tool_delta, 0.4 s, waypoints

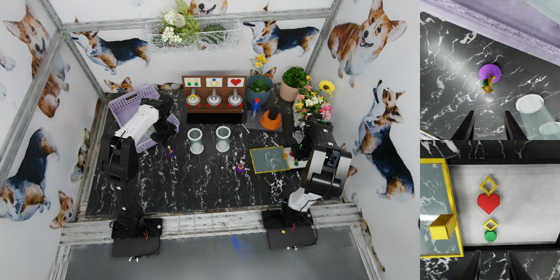R 376 909 456, 1 100 0, 99 -1 11, 29. L -211 872 527, 2 100 0, 57 -1 82, 32. Camera 977, -2 85 52, 100 2 0

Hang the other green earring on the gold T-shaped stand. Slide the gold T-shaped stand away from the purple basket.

R500498510500500500501 L500500511500500501499
